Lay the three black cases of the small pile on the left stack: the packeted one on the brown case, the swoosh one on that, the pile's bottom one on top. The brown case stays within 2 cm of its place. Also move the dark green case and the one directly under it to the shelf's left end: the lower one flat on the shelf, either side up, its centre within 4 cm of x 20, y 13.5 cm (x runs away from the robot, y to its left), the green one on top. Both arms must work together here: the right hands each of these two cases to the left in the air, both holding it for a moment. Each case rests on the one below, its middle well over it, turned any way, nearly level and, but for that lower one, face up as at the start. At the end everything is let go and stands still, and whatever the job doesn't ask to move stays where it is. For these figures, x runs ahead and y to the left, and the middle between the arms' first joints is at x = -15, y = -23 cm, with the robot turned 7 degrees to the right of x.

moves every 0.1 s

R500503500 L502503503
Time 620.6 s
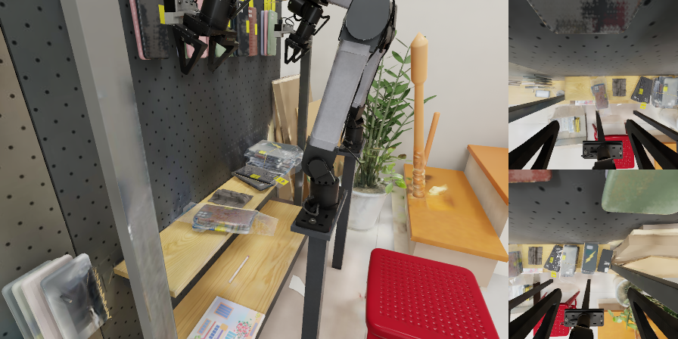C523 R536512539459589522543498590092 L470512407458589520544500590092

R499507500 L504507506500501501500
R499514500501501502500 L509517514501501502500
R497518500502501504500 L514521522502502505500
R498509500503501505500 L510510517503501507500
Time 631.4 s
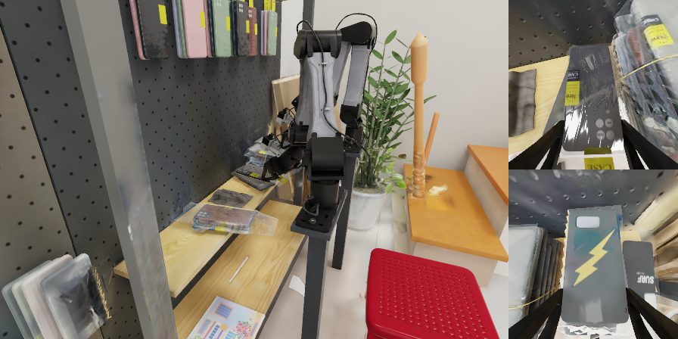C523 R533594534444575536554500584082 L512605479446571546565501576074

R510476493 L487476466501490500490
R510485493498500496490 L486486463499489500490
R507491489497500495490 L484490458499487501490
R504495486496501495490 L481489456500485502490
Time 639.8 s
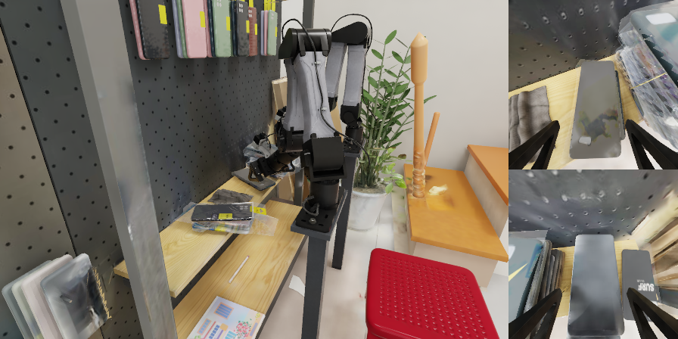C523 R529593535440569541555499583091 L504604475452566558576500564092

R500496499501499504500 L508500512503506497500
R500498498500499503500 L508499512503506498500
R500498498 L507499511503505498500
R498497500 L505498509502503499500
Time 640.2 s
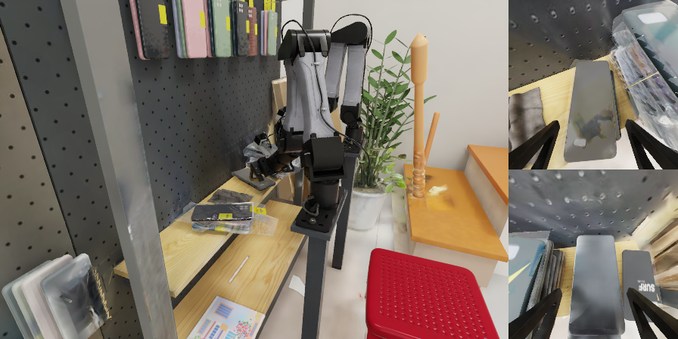C523 R530593535438567541555500584091 L505604477455565561579497562092

L503498506
L502499502
hold
hold
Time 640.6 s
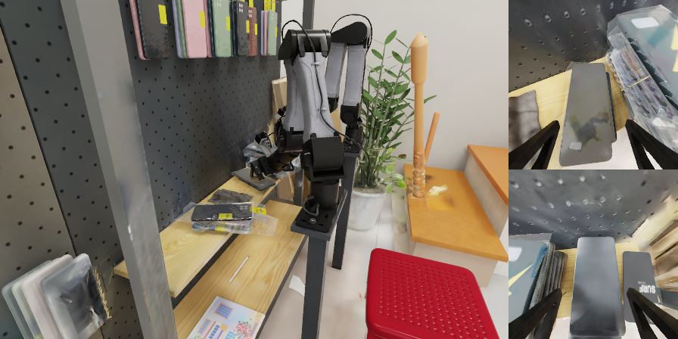C523 R529592535437567540555500584091 L506603478456565562580496560092

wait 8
L499503497
L498505495498499500500
L499509493497499499500
L499514491496499499500
L500517489495499499500
L500517489495499499500
L499513491496499499500
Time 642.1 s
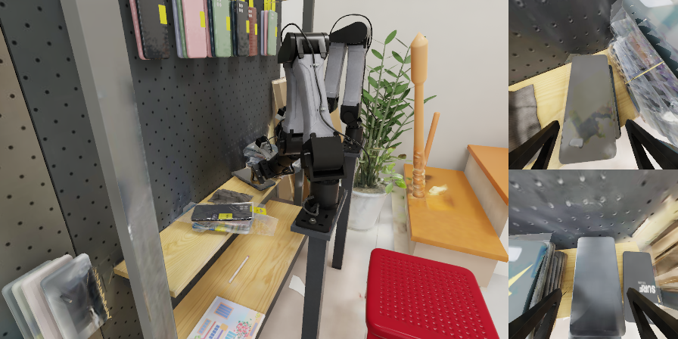C523 R529592535437567540555500584091 L506607476456568559580498560092

L499511492496499499500
L499511491496499499500
L499513491496499499500
L499513491496499499500
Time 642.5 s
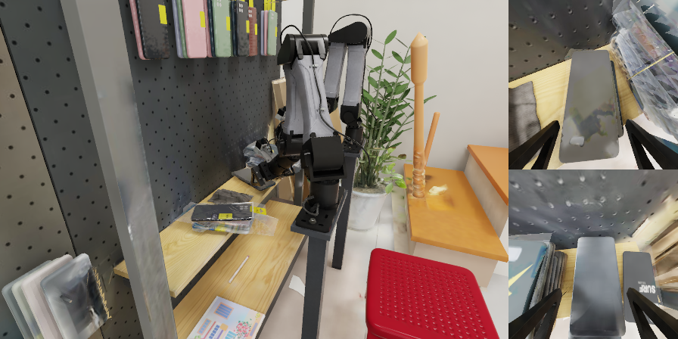C523 R529592535437567540555500584091 L506609475457569558580499560092

L499510492497499499500
L499506495
L499504495
L499504495
L499504496
L499504495
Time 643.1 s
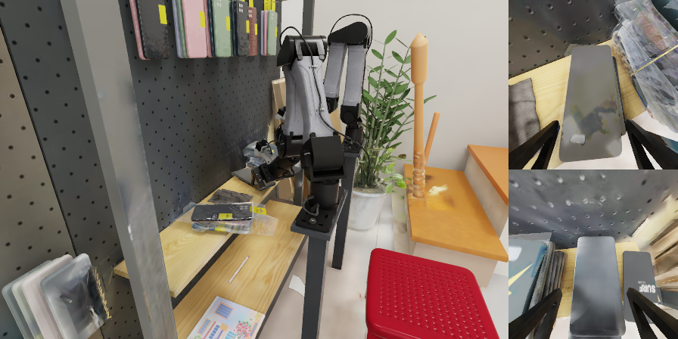C523 R529592535438567540555500584091 L507610475457570557580500561092

L499504496
L499502497
hold
hold
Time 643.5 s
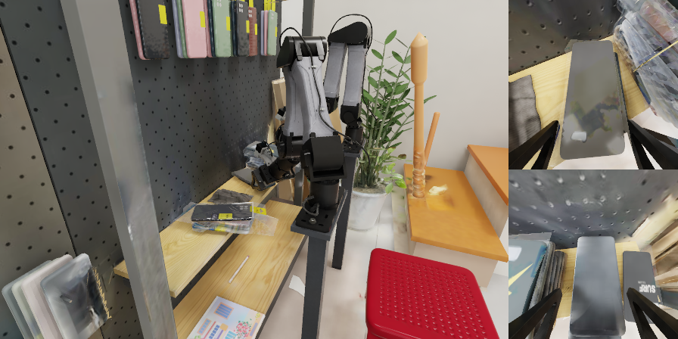C523 R529592535438567540555500584091 L507611473457571556580500561092

hold
L500499501500500500492
L499499501500500500492
L499499501500500500484
L500499501500500500484
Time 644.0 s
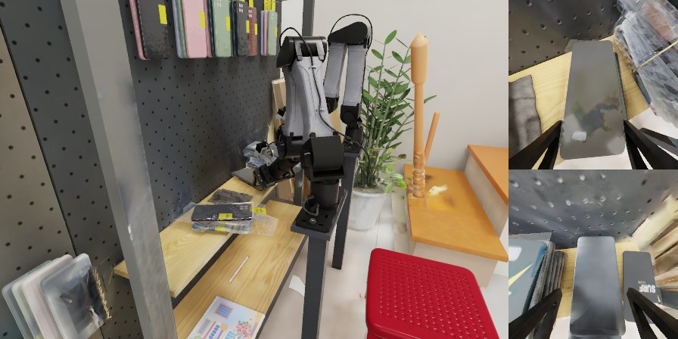C523 R529592535438567540555500584091 L507611473457571556580500561077

L500499501500500500484
L500499501500500500484
L500499501500500500492
L500499501500500500492
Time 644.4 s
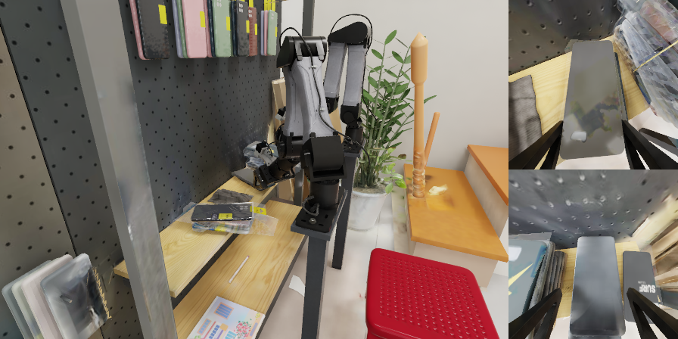C523 R529592535438567540555500584091 L507611473457571556580500561075

L500499501500500500492
hold
L499495504502500500490
L499490506503500501490
L497483500502500501490
